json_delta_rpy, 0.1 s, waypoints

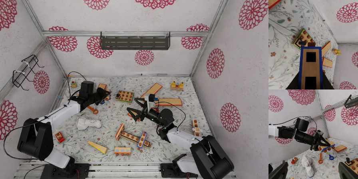R 275 -51 269, 47 87 18, 86 -40 -32, 92. L 416 125 172, 64 -48 -60, 27 -59 76, 31. Camera -130 -65 890, 63 1 -77, 0 -100 -1

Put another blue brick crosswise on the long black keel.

{"right": {"position": {"x": 1.4, "y": -0.7, "z": 0.8}, "rotation": {"roll": 0.0, "pitch": 0.1, "yaw": 0.0}}, "left": {"position": {"x": -20.0, "y": -40.0, "z": 40.0}, "rotation": {"roll": -8.9, "pitch": -1.1, "yaw": -6.3}, "grip": 0.00}}
